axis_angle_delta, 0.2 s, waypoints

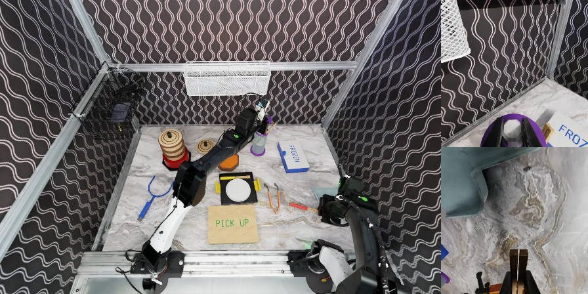R 168 -342 88, 29 6 -96, -93 26 -27, 11. L 547 -147 264, 76 -62 -17, -63 -77 0, 18. Camera -124 53 879, 62 1 -78, 0 -100 -1

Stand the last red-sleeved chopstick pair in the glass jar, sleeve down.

right position: 3.9 0.6 3.0; rotation: -0.26 -0.85 0.46 15.2; gripper: 0.0
left gripper: 1.4
